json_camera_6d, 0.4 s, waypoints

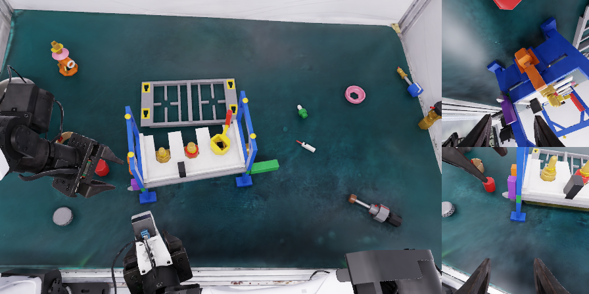R -129 174 608, -33 -43 84, 94 -26 24, 49. L -211 51 636, 54 25 80, 34 -94 7, 44. Camera 724, 5 -44 -90
{"right": {"position": [-0.129, 0.174, 0.608], "rotation": [-0.113, -0.866, -0.487, 0.935, -0.258, 0.241], "gripper": 0.049}, "left": {"position": [-0.211, 0.051, 0.636], "rotation": [-0.770, -0.231, 0.595, 0.336, -0.939, 0.071], "gripper": 0.044}}

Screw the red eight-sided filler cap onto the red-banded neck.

{"right": {"position": [-0.129, 0.174, 0.608], "rotation": [-0.113, -0.865, -0.488, 0.936, -0.258, 0.241], "gripper": 0.050}, "left": {"position": [-0.235, 0.048, 0.660], "rotation": [-0.703, -0.575, 0.419, 0.642, -0.767, 0.024], "gripper": 0.044}}
